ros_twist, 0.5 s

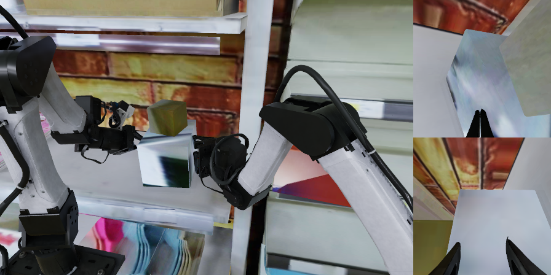R 387 142 40, 76 65 2, 3 -1 -100, 51. L 367 295 43, 74 -53 -41, -31 -81 50, 0. Camera -269 -45 413, 87 21 -45, 23 -97 0

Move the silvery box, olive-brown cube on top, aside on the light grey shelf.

right_twist: {linear: {x: 0.018, y: -0.015, z: 0.008}, angular: {x: 0.00, y: 0.01, z: -0.08}}
right_gripper: {position: 0.050}
left_twist: {linear: {x: -0.002, y: 0.012, z: 0.008}, angular: {x: 0.02, y: 0.00, z: 0.02}}
left_gripper: {position: 0.000}
